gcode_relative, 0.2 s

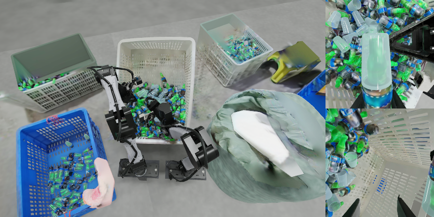R 353 93 473, 80 56 -23, -3 42 91, 44. L 338 177 521, 18 -50 -85, -88 -46 9, 30. Camera -173 14 1304, 50 0 -87, 4 -100 2

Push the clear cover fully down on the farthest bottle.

T1 G91 G1 X11.6 Y9.7 Z6.7 A1.0 B-1.3 C-0.2 S44.6
T2 G91 G1 X0.0 Y0.0 Z0.0 A0.0 B0.0 C0.0 S28.5
